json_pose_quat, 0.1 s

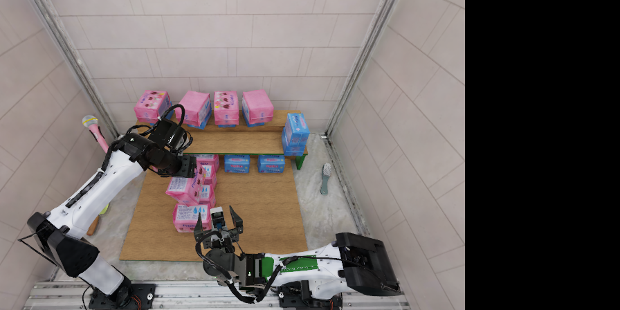R 185 -6 230, 97 22 -7, -22 98 1, 92. L 328 97 252, 36 -26 -90, 18 96 -21, 67. Camera -105 -59 860, 64 0 -77, -1 -100 -1
{"right": {"position": [0.185, -0.006, 0.230], "rotation": [0.679, -0.078, 0.726, 0.076], "gripper": 0.092}, "left": {"position": [0.328, 0.097, 0.252], "rotation": [0.193, 0.070, 0.971, -0.120], "gripper": 0.067}}

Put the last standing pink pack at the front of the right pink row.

{"right": {"position": [0.196, -0.046, 0.228], "rotation": [0.678, -0.009, 0.727, 0.109], "gripper": 0.093}, "left": {"position": [0.299, 0.092, 0.243], "rotation": [0.175, 0.165, 0.963, -0.118], "gripper": 0.026}}
